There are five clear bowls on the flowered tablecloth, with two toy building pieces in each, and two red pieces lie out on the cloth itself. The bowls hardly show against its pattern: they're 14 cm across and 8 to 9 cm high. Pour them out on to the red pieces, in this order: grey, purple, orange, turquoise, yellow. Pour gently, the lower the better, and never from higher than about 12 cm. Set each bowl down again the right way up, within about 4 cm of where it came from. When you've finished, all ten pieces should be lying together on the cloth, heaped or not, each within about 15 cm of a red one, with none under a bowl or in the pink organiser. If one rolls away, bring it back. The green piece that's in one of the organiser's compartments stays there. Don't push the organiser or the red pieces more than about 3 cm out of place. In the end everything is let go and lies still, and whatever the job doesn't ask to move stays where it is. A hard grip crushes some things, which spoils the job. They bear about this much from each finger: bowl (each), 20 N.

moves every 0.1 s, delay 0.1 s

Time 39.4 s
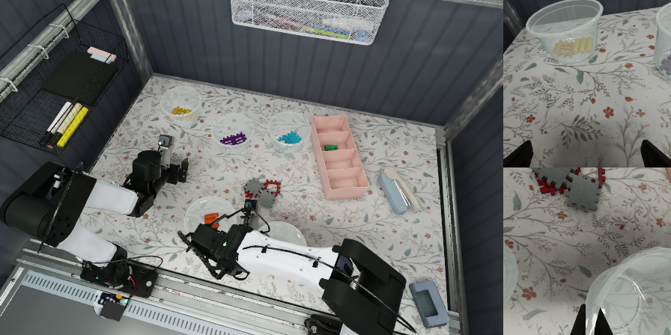C558 R506698317523583551597483484008 L439700386512546588597515479094

R518512496498502490527
R518513495498502490527
R517510496498502490515
R514505497499501492500
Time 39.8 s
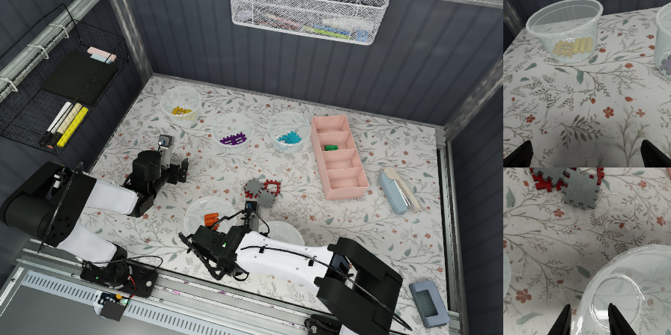C558 R507700317525583550597481484034 L439700386512546588597515479094

R510500498500501495500
R507498499
R504499499
R502499499
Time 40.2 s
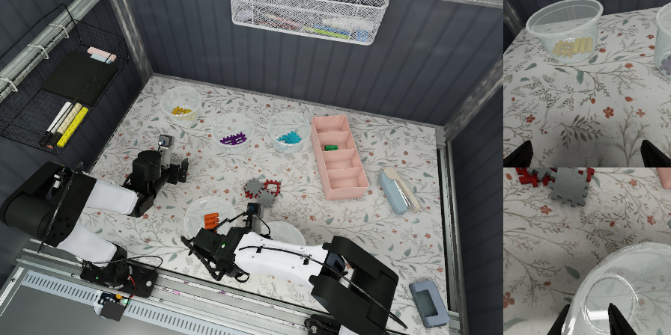C558 R510701316531581550595475482035 L439700386512546588597515479094

R499490499
R496481498
R490467496
R484456495
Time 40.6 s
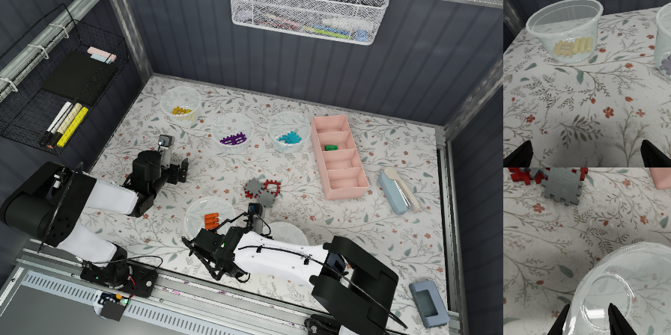C558 R511699316533581549594472482035 L439700386512546588597515479094

R485459495
R489458493
R491456492
R491460492
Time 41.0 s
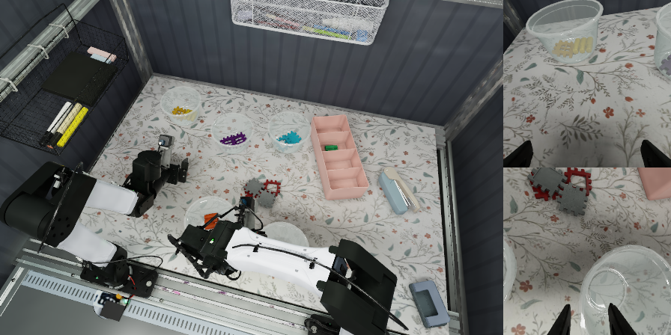C558 R507690315532581550595473482035 L439700386512546588597515479094

R501461498
R514463502498501501500
R522466508498501502500 L512494506499501501500
R525466513499501505500 L525487511497503502500
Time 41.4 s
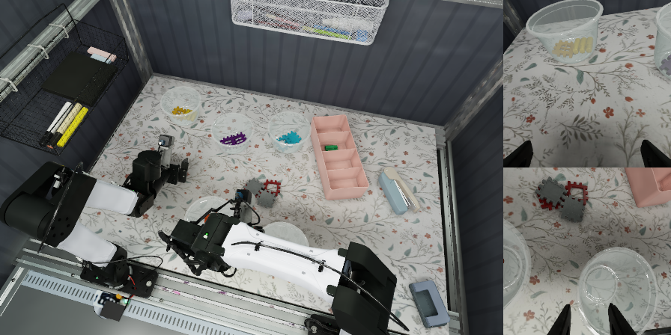C558 R506678314533581549595473482035 L439700386512546588597516479094

R526470514499500506500 L535481517496504503500
R517478509499498505500 L527483515497502503500
R519484510499498504500 L524488511495501504460
R523488513499498505500 L524493508492500506460
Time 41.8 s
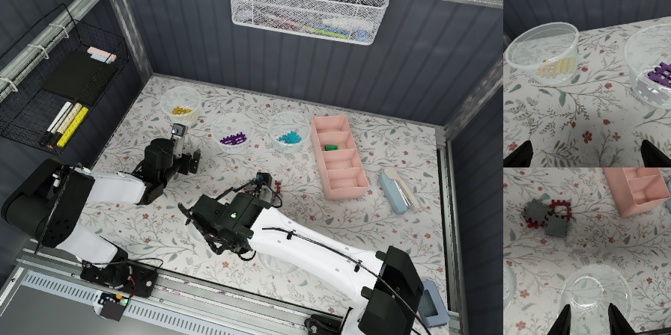C558 R515670319532581549595477478035 L450693391517546587595517473084

R529488516499498506500 L532489511491501507461
R521489514500498507500 L525492509492501506481
R518490515501496508500 L523496506491501507490
R519493517501496508500 L523500504489501509500
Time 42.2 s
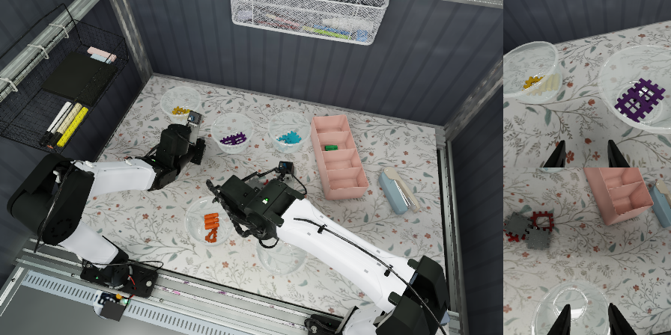C558 R526667324533582548594477475035 L461687395518550585593519469036

R526494521502496509500 L532495506489502509500
R518492518502496509500 L526495504491501507500
R516493519504494509500 L523496501491501507500
R516494522505494509500 L523500498489501509500
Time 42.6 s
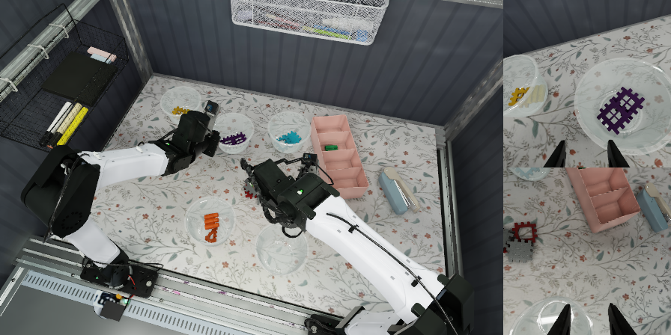C558 R538666328532582547594480472035 L472682398519556580591521463036

R523496524505494510500 L531497498489502509500
R515493522506494509500 L525498498491502508500
R513492523508493509500 L522500495491502508500
R514493525509492509500 L520503494489501509500
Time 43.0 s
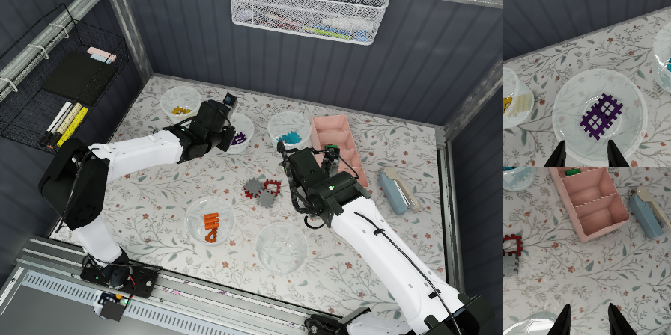C558 R549667333530583547594483470035 L483679399520563575588523458036

R522494528510493510500 L527502495489502510500
R515491526510493509500 L522502495491502508500
R512489528512491509500 L518505494491501508500
R514490530513491508500 L515507494490500509500
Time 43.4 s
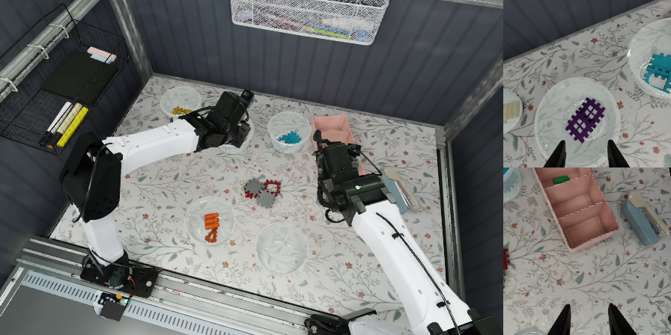C558 R559669337527583548594488468035 L492677398520569570584524452036

R523491532514492508500 L521506496489501509500
R516488529514492507500 L517506495491501508500
R514486531516490507500 L512510494491501508500
R516485532517489506500 L508514495491500508500
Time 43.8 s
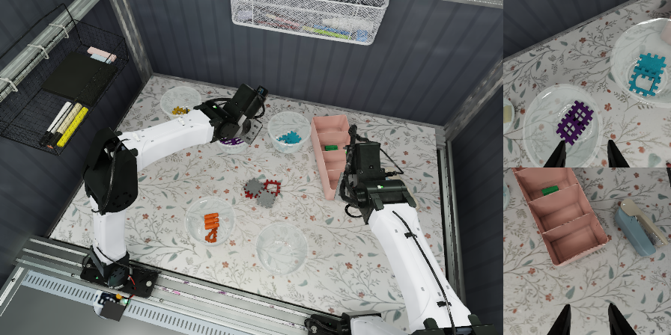C558 R570671341524583551594493467035 L500676399518574565582525449036

R522486533517490506500 L511515498491500508500
R518484531517491504500 L510515497492500507500
R511484531516490503500 L504517496494500506500
R508487529515489503500 L498518496495500504500
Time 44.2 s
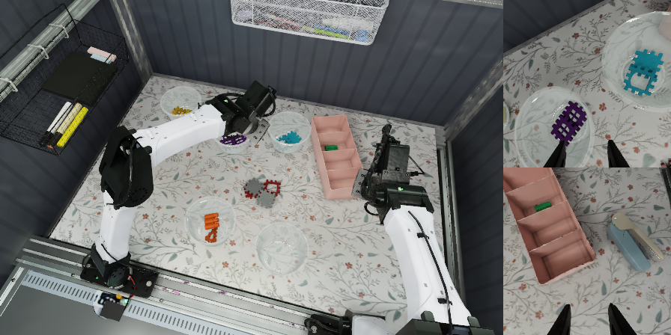C558 R580671345521580557594499467035 L504679400515578561581526447036

R508488527514490503500 L497517499496500503500
R508488525513491502500 L497518500497500503500
R504486524513492501500 L497520500497500503500
R502486523512492501500 L498520500497500503500
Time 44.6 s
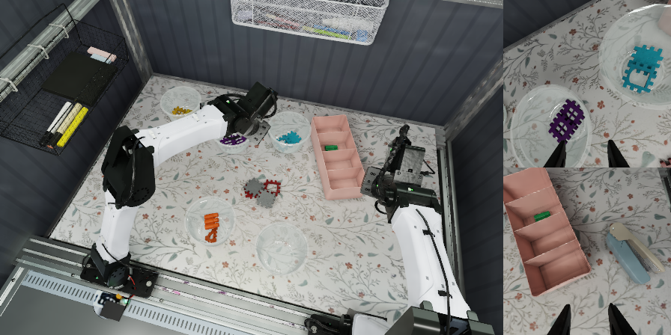C558 R585672348518577561595503469035 L504680399514579559580526446036

R502486521512492501500 L499519501498500502500
R503487520511493501500 L499517502
R503487520511493501500 L498517502
R502487519511493501500 L498515503
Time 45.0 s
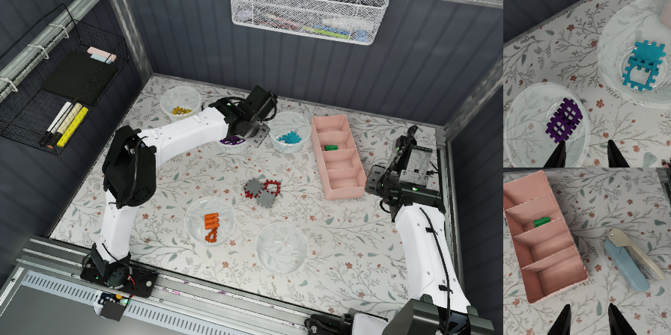C558 R587673350516576563595504470035 L504683399514580559580526446036

R499486518510493500500 L498514503
R497485517510493500500 L497513503498500502500
R495485516510493500500 L497513502498500503500
R496485516510494500500 L496513502498499503500
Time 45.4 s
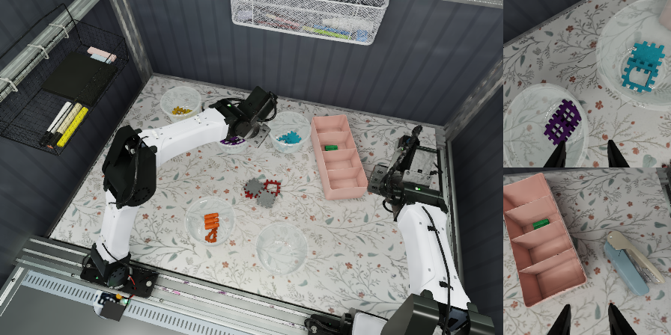C558 R588673351515575564596505471035 L504683399515579559580526446036

R496485515509494500500 L496513502498499503500
R496486515509495500500 L496512502498499503500
R497487513508495500500 L496509502
R498489511507497500500 L497505502
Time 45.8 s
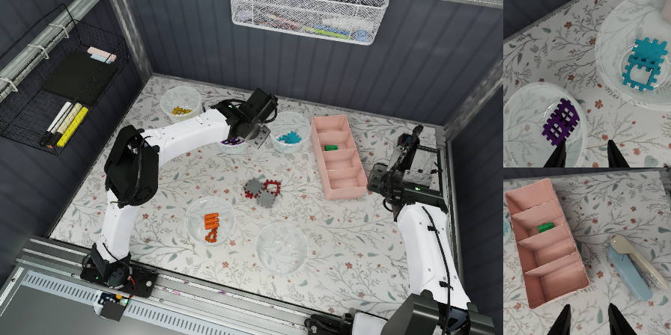C558 R588672352514574566596506473035 L504685399514580558580526446036

R499492507504498500500 L498500501
R500495504 L499498500
R500498501 L499498500
R501498501 L499497500
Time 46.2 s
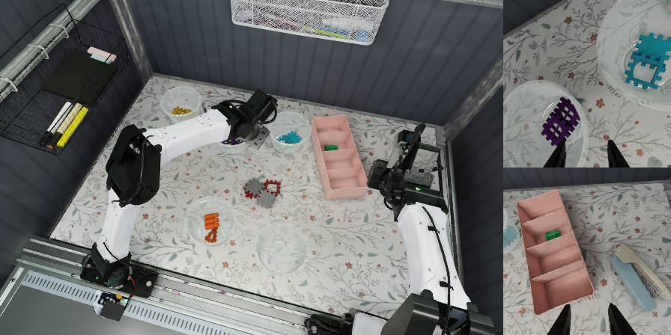C558 R587670355511570570597508477035 L503687399512581557580526446036

R501498500 L500497500
R501498500 L500497501
R501498500 L500497501
R501498500 L501497501
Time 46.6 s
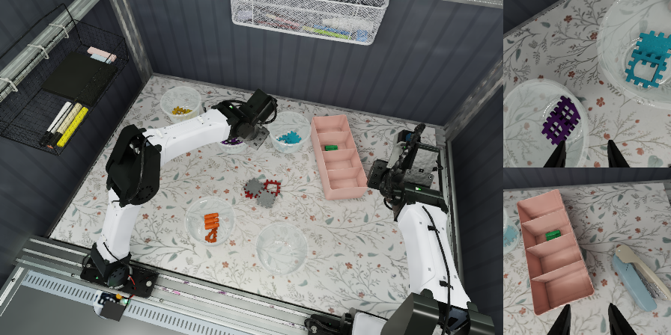C558 R587670355511570570597508477035 L503687399512581557580527446036

R501498500 L500498501
R501498500
hold
hold
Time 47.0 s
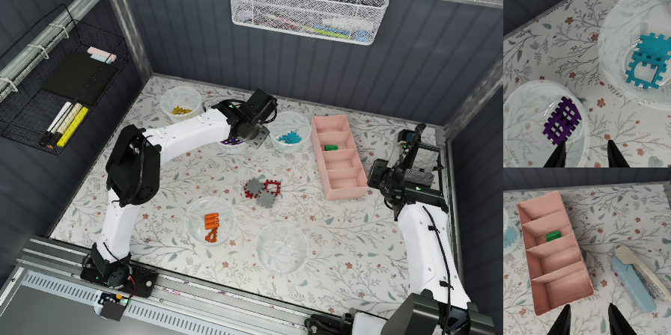C558 R587669355511570570597508477035 L503687400512581558580527446036

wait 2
L498513505
L495527510
L495528510
L495536510
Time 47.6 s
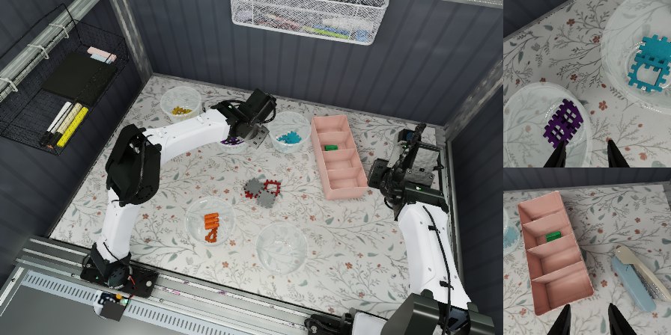C558 R587669355511570570597508477035 L502689401512580558580527447036

L498537510
L501532507
L502527505
L503518502499502498500
